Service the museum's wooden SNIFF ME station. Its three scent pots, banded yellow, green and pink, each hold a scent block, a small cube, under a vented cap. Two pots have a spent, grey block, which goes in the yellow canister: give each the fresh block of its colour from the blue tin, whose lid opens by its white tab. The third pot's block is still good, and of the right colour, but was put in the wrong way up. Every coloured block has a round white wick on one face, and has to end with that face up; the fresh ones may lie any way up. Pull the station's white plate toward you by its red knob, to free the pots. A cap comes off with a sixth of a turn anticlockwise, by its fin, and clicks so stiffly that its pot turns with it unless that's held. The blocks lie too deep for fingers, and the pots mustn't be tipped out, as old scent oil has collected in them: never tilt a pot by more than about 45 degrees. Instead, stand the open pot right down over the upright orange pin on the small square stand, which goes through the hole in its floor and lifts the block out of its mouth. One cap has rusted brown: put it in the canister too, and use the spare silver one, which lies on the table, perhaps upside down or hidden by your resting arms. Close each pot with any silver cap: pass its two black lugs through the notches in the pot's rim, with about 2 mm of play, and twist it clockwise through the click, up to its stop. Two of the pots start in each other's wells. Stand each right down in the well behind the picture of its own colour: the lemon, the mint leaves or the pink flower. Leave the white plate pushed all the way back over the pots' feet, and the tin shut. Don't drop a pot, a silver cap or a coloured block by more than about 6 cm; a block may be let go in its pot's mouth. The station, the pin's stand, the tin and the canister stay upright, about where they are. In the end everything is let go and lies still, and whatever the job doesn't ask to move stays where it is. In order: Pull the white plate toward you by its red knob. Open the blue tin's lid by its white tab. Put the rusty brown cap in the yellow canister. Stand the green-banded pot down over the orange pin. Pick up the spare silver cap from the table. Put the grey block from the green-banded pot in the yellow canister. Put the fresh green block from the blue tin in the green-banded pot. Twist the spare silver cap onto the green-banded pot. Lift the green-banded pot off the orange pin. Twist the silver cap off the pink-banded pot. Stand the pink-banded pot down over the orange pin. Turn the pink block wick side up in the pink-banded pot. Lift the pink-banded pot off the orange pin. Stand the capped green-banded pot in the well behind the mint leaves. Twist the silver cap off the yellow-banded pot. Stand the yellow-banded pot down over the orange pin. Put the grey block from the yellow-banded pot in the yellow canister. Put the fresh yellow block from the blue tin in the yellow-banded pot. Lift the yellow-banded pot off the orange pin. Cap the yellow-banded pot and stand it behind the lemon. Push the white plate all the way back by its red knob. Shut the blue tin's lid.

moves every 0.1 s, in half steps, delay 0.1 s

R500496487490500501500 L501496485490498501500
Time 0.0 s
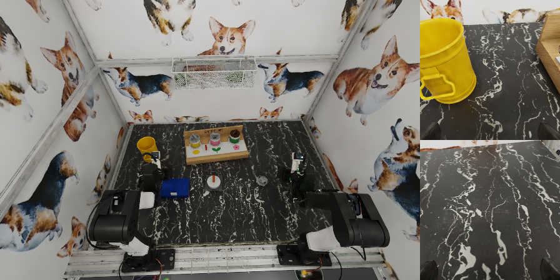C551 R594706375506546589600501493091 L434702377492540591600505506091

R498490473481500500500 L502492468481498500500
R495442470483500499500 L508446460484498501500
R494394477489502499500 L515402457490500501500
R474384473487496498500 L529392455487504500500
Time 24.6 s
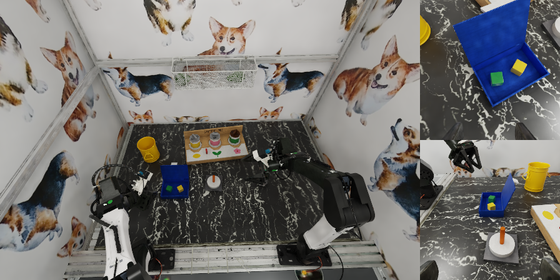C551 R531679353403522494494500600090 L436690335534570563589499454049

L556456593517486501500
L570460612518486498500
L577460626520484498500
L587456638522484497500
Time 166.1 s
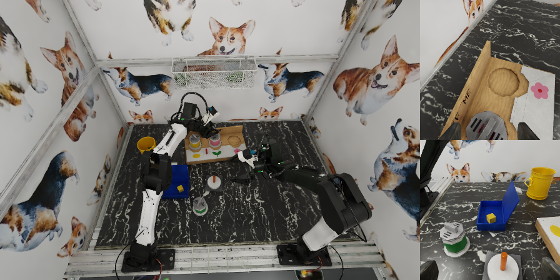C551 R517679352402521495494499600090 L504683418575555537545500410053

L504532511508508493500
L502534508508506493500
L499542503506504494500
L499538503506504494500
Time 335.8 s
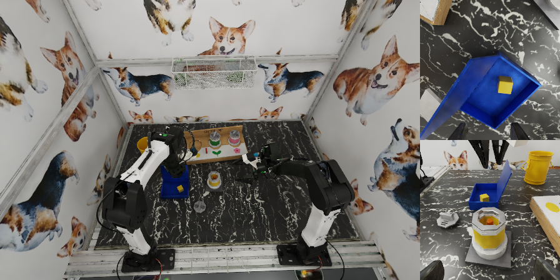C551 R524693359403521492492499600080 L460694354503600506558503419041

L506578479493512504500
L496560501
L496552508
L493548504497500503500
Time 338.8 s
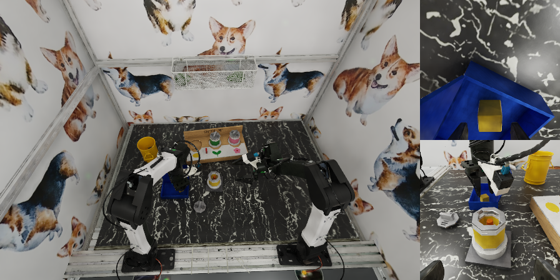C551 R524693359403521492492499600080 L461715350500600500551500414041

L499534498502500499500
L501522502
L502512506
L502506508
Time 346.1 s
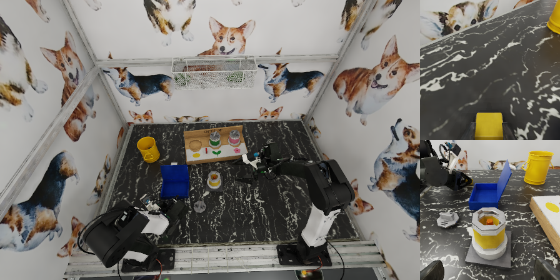C551 R524693359403521492492499600080 L425717329430538561565500576023

hold
L501500502500500500532
L501500502500500500532
L503500501500500500521
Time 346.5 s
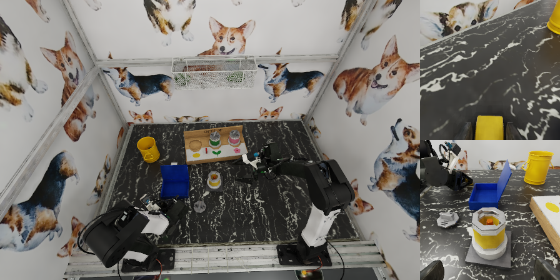C551 R524693359403521492492499600080 L425717329430537561565500576053

hold
hold
hold
hold
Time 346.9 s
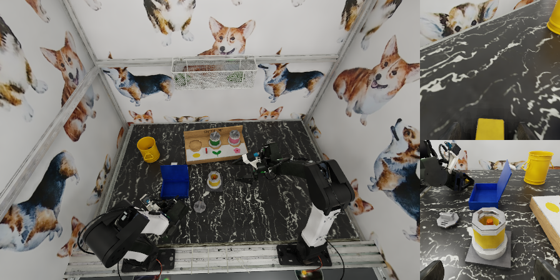C551 R524693359403521492492499600080 L424717329430537561565500576054

hold
L498486492488502502500
L494472483475504506500
L502458487468508493508
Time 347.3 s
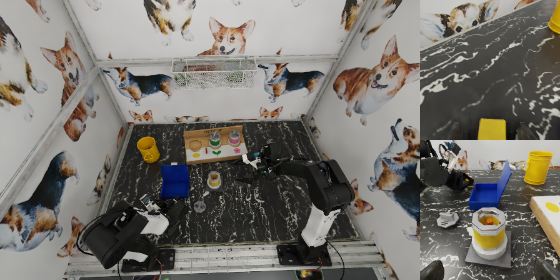C551 R524693359403521492492499600080 L424715329430537560565501576054

L512458492462510481508
L513482487448510462505
L511506484435512448500
L515526476425514436500
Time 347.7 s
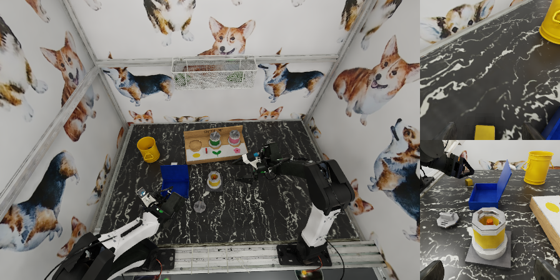C551 R524693359403521492492499600080 L425706330436551557566499575061

L527532474421518427500
L541530476423520418500
L548524478424520409500
L549518482428518408500
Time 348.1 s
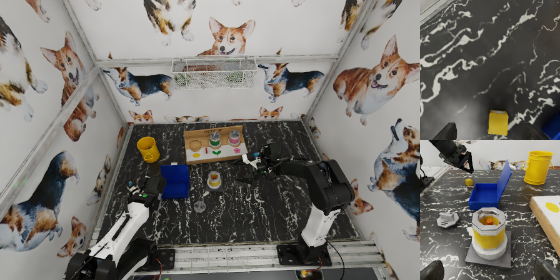C551 R524693359403521492492499600080 L423708327461588526563505578061

L549510484434518406500
L541506497443512409500
L530506509449508416500
L525516513463506430500
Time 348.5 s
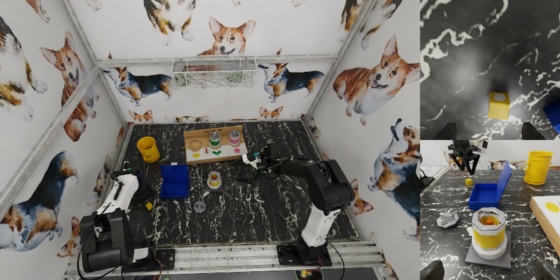C551 R524693359403521492492499600080 L423709328494600497564506577061

L523526512473504444500
L524530503484504459500
L522530503493502471500
L521528500498502480500
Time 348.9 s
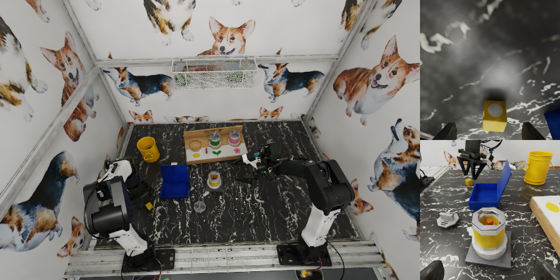C551 R524693359403521492492499600080 L423716329517596479565505575061

L518528498501500483500
L516524497501498485500
L516518497500498487500
L513510502503498489500
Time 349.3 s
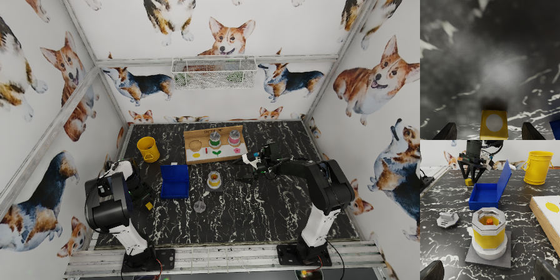C551 R524693359403521492492499600080 L424718329519596477566505575061

L513506502503498489500
L513506500503498489500
L513506500503498489500
L515506499503498489500
L515506499501498489500
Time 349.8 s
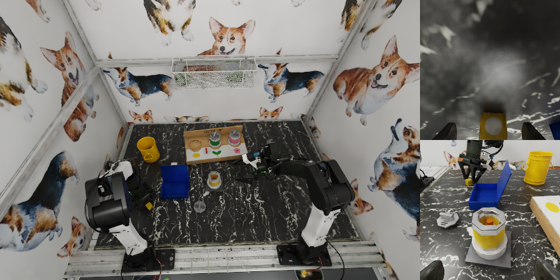C551 R524693359403521492492499600080 L424719329519596478566504575061

L514504498501498489500
L514504498501498489500
L514504498501498489500
L514504498501498489500
L514504498501498489500
L512504498501498489500
L508504499501500491500
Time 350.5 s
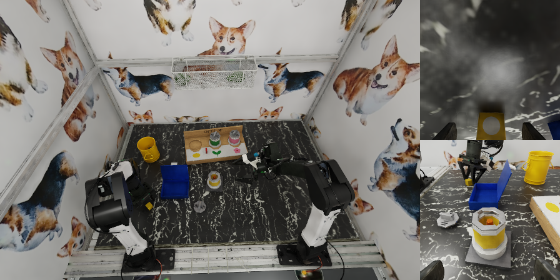C551 R524693359403521492492499600080 L425719329522595478566502575061

L504502501
hold
hold
hold
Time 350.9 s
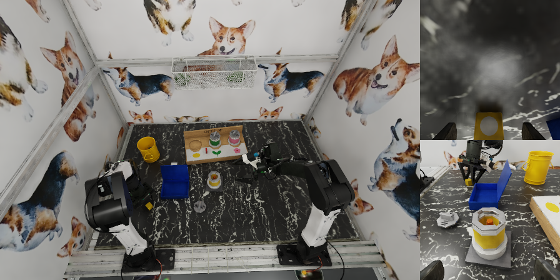C551 R524693359403521492492499600080 L426719329523595479566501575061

hold
L500502500500498500460
L500502500500498500460
L500502500500500500469
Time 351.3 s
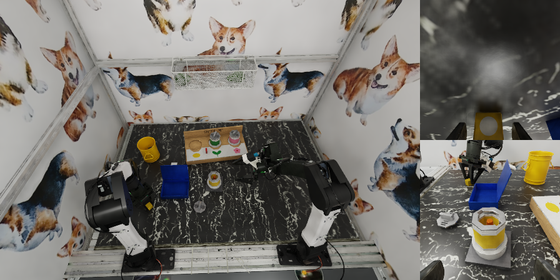C551 R524693359403521492492499600080 L426719329524595479566500575024

L500500500500500500488
L500500500500500500489
L500500500500500500490
L500502500500500500490
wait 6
L505476490495500497490
L508450479491500497490
L508426498499502496490
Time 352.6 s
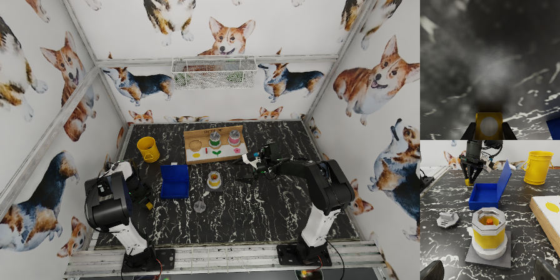C551 R524693359403521492492499600080 L426719328525594477566501575023

L501408523514504498490
L528408546539520498490
L556416549556536497490
L589430547566552495490
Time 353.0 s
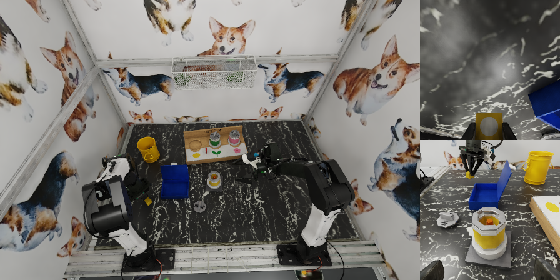C551 R524693359403521492492499600080 L427709332524596485569494572023

L607444551573562493490
L611452556580566493490
L610452565585566491490
L612446573590566492490
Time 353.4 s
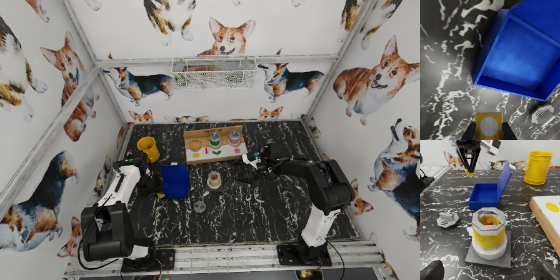C551 R524693359403521492492499600080 L444702336527596509587472541023

L615440576594568490490
L618434577595568488490
L619430575597570487490
L620424572599570487490
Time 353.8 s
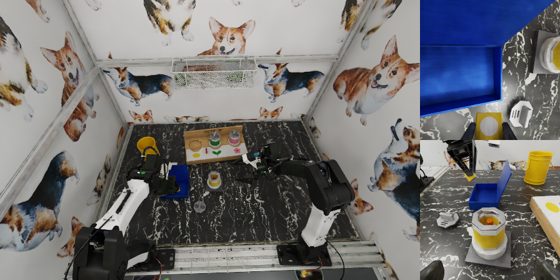C551 R524693359403521492492499600080 L463699342540585533591460491023

L626418570601572486490
L627410568602572484490
L629404565606572482490
L627410562603570481490
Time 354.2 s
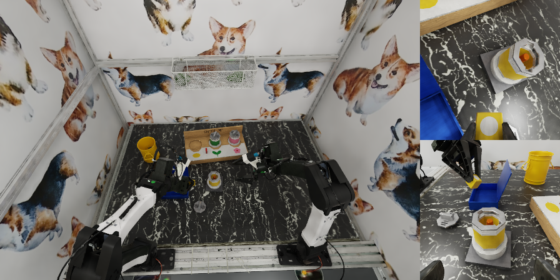C551 R524693359403521492492499600080 L480694349559567545578468446023

L625414556599570482490
L608428549587560482490
L591440542577550483490
L562454530560536485490
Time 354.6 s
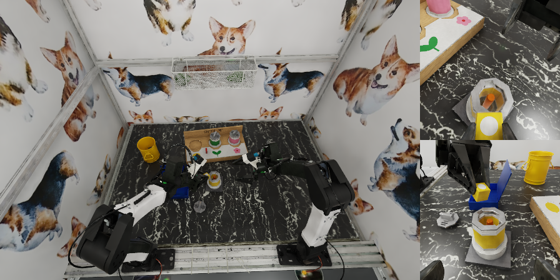C551 R524693359403521492492499600080 L494693354574552543558484420023

L542468520546526487490
L522480510534516489490
L514488504525510492490
L512480505521508493490
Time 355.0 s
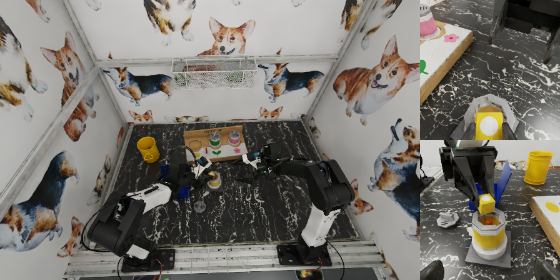C551 R524693359403521492492499600080 L498697355580544541548494413023

L513472506518506492490
L511472507515504493490
L512470505515504493490
L512472505513504494490
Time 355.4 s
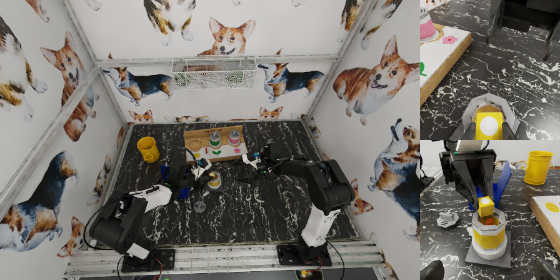C551 R524693359403521492492499600080 L499697355581542541547496412023

L510472505513504494490
L511472507513504494490
L511472507513504494490
L510472505513504494490
L510472505513504494490
L510472505513504494490
L510470505513504494490
L510472505513504494490
L510472505513504494490
L510472505513504494490
L510472505513504494490
L510472505513504494490
L510474505511504494490
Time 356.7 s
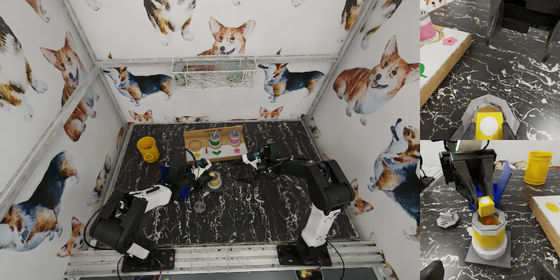C551 R524693359403521492492499600080 L499696356581541541547497412023

L508478504510502497490
L505484503506502498490
L503486503
L503486503
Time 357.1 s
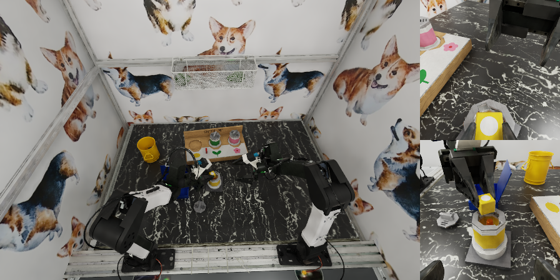C551 R524693359403521492492499600080 L499695356582539542546498411023

L503486503
L503486503
L503486503
L501486504
L501488504
L503488503
L503488503
L505490509
L510490511504498499490
L513492513
L516494516
L513500519504498499490
L511504520
L508506518
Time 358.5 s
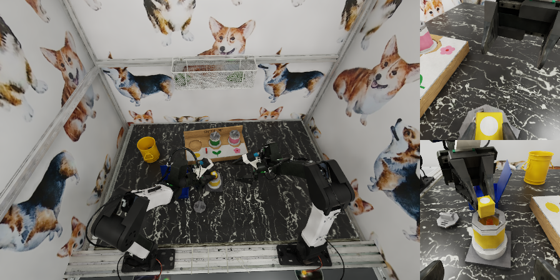C551 R524693359403521492492499600080 L501695356583539540544499410023

L507506515504496499490
L504512513
L501518510502496499490
L499518509
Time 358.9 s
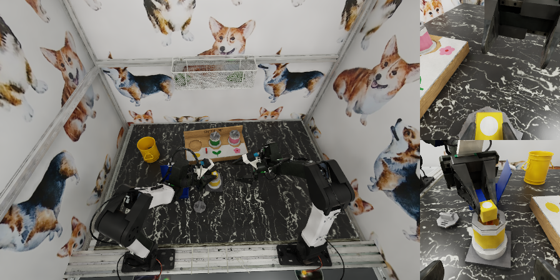C551 R524693359403521492492499600080 L502696357583538541544500410023

L497514505
L497510503
L497512503496494501490
L496512501496494501490
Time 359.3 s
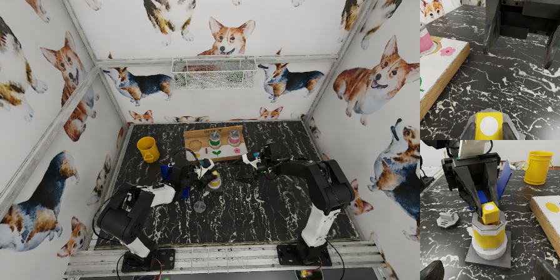C551 R524693359403521492492499600080 L503697358583537541544501410023

L496512501496494501490
L496512501496496501490
L496512501496496501490
L496514501496496501490
L496512501496496501490
L496512501496496501490
L496514501496496501490
L496514501496496501490
L496514501496496501490
L496514501494496502490
L496514499494496502490
L496512499494496502490
L496512499496496501490
L496512499494496502490
L496512501496496501490
L496512501496496501490
L496512501496496501490
L496512501496496501490
L496510501496496501490
L496510501496496501490
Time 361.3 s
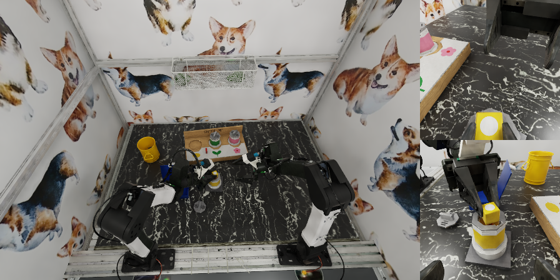C551 R524693359403521492492499600080 L502697358583537541544501410023

L498508501
L498506501
L498506501
L500506500
L500504500498498501524
